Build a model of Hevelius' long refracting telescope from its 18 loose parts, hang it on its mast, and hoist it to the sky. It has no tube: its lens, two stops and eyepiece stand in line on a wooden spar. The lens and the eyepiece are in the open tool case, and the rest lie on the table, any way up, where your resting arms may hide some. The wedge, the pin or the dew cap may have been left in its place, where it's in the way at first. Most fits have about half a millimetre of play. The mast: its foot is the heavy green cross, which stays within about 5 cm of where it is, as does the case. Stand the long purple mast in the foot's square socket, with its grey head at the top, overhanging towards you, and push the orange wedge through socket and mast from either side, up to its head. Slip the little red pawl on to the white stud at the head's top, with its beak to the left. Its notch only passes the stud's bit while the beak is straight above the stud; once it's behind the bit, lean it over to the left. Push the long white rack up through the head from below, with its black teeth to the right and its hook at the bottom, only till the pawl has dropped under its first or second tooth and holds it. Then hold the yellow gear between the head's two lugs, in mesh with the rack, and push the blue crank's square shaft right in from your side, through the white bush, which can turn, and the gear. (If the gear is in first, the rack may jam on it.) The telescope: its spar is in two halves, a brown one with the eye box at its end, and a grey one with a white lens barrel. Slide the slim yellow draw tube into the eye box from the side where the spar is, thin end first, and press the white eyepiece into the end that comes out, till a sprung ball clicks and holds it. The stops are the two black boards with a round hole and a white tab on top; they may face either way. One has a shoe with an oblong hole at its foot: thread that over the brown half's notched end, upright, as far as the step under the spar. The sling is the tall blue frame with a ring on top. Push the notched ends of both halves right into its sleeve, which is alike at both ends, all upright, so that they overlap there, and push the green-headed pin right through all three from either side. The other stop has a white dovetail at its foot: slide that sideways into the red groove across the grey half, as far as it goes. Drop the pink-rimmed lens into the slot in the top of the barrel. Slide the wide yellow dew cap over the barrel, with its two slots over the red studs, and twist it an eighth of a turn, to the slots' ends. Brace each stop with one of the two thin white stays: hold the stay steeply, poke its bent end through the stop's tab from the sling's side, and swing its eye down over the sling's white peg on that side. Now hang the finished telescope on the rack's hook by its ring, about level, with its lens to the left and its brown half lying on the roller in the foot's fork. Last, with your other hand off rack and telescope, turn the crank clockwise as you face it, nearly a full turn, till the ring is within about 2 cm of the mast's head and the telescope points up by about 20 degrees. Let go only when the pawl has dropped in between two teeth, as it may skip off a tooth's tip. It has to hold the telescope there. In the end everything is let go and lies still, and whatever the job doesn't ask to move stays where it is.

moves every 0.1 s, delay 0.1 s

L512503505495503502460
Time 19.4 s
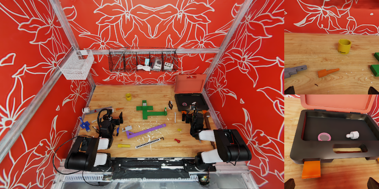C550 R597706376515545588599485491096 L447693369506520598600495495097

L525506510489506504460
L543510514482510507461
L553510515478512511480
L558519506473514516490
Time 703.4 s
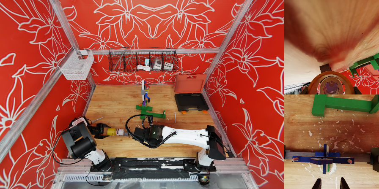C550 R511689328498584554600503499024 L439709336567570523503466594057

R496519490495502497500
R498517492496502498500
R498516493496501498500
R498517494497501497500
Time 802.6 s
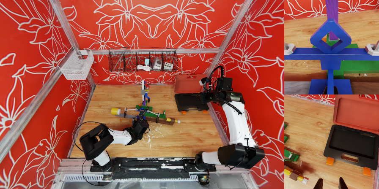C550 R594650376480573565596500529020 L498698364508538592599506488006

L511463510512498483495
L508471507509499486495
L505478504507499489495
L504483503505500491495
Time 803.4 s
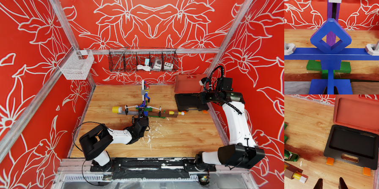C550 R594650376480573565596500529020 L500688366511527596599493491006

hold
L501503499
L501503499
L501503499
L501503499
L501503499
L501503499
L500503499
L500503500
L500503500
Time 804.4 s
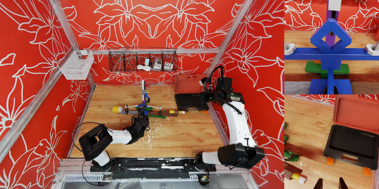C550 R594650376480573565596500529020 L501688366512526596599492490006

L499503500
L499503500
L499502500
L499502500
L499502502500499501495
L499503505501498500495
L500503507
L501503509502497499495
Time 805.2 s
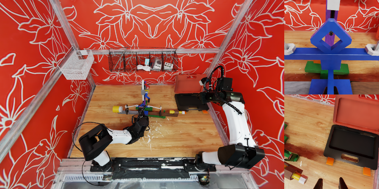C550 R594650376480573565596500529020 L500688367511526596599493490006

L503502510502497499495
L504499510503497498495
L503496508503498497495
L502496506503498498495
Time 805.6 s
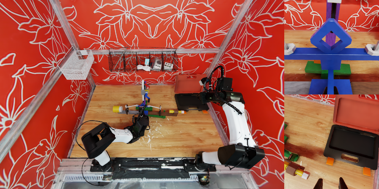C550 R594650376480573565596500529020 L501690369510526596599493491006

L501497504502498498495
L502498504
L502498504
L501498503
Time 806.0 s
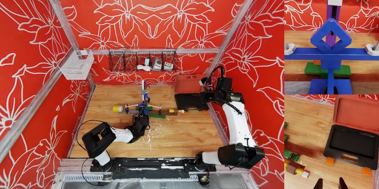C550 R594650376480573565596500529020 L501689369510525596599493492006

L500497502
L499498501
hold
hold
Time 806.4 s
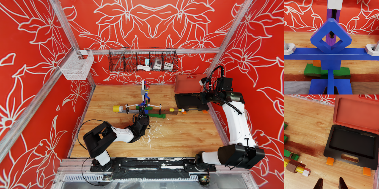C550 R594650376480573565596500529020 L501688370509524597599492493006

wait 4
L501501502
L502502505500501500495
L502503507
L502503509
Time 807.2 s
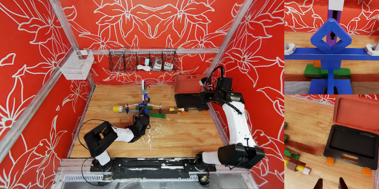C550 R594650376480573565596500529020 L501689371508524597599492494006

L503501506
L505500506501503500495
L506500506501503500495
L505501507501503500495
